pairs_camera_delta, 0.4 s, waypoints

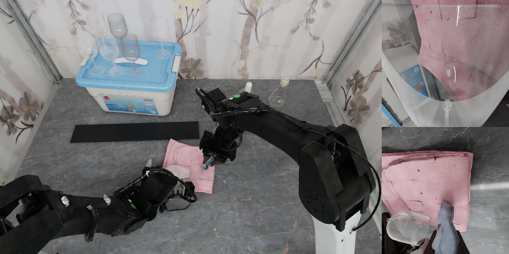R 55 105 718, -28 64 71, 94 35 5, 21. L -103 135 733, 3 -34 94, -16 92 34, 6. Camera 712, -1 -58 -81

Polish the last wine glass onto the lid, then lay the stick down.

R: position x=+4 y=+16 z=+4 rotation rx=-2.6 ry=+1.6 rz=-1.1 grip=-21 | L: position x=-1 y=-43 z=+47 rotation rx=-1.3 ry=-4.1 rz=-4.4 grip=-6
